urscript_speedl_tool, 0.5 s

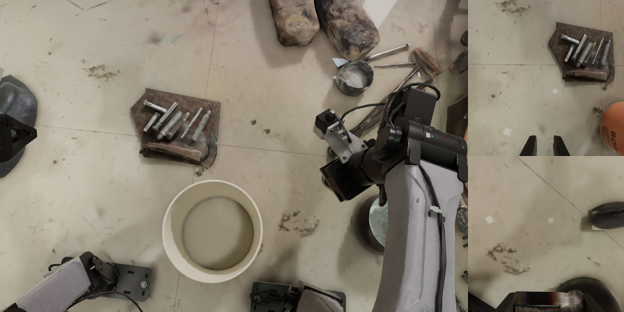R 202 599 126, -11 99 10, 85 4 53, 54. L -343 488 171, 23 89 40, 97 -20 -12, 15. Camera 749, 0 97 26, 100 0 0

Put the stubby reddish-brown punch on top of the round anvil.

speedl(in_tool([-0.090, 0.058, -0.007, -0.03, -0.08, 0.14]), a=5) # right
rq_move(121) # right
speedl(in_tool([0.000, 0.000, 0.000, 0.00, 0.00, 0.00]), a=5) # left
rq_move(215) # left
